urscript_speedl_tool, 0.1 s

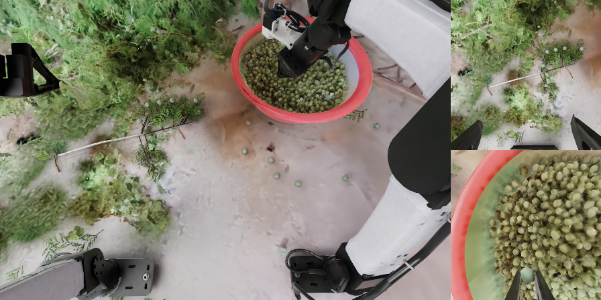R 149 420 403, -22 93 29, 73 -4 68, 14. L -299 253 217, 0 89 45, 100 -2 3, 92. Camera 564, 1 91 41, 100 -1 0

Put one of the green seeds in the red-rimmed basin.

speedl(in_tool([0.002, -0.003, 0.003, 0.00, 0.00, 0.00]), a=5) # right
rq_move(177) # right
speedl(in_tool([0.000, 0.000, 0.000, 0.00, 0.00, 0.00]), a=5) # left
rq_move(0) # left
